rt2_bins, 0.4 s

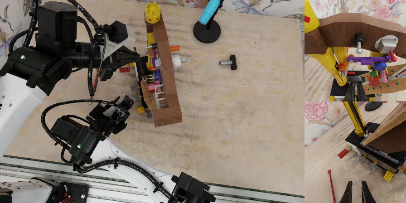R 311 128 125, 83 -21 -51, -45 -80 -40, 15. L 389 77 289, 29 -85 -43, -95 -32 0, 4. Camera 159 1 764, 25 4 -97, 13 -99 -1

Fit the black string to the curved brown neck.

0 128 128 128 128 128 128 214 129 121 130 128 127 128 255
